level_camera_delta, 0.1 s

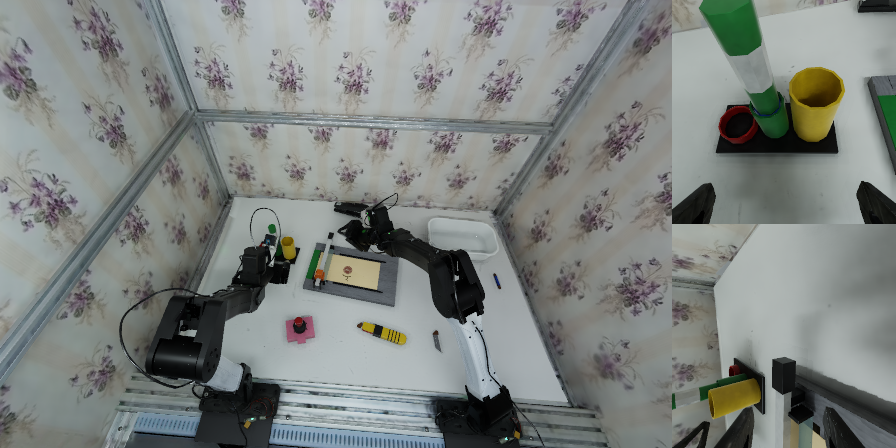R 42 812 642, -67 58 47, 61 79 -11, 44. L -198 805 526, 9 57 81, 98 9 -17, 94. Camera 889, 1 76 65, 100 -1 0

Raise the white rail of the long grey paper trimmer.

R485505499496496502499
